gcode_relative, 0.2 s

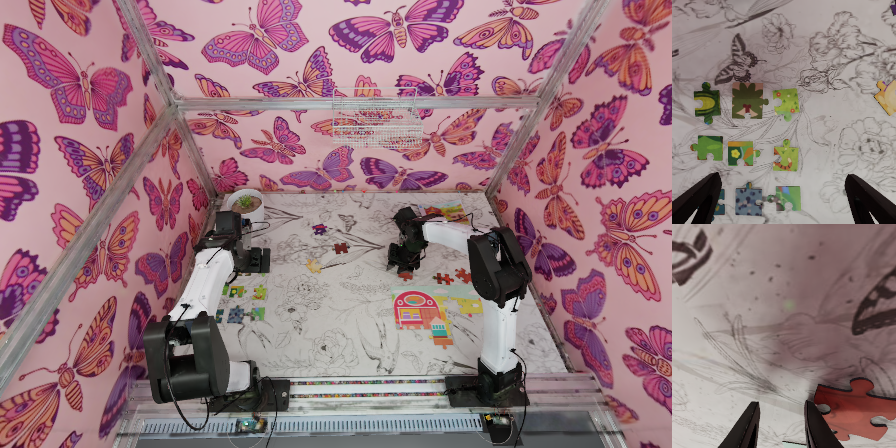R 368 -118 18, 0 25 -97, -22 -94 -25, 35. L 320 332 141, 42 0 -91, 0 -100 0, 92. Camera -137 90 879, 63 -1 -77, -2 -100 0

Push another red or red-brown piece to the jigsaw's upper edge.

T1 G91 G1 X-0.2 Y-9.1 Z-0.3 A-0.7 B0.2 C-3.2 S35.5
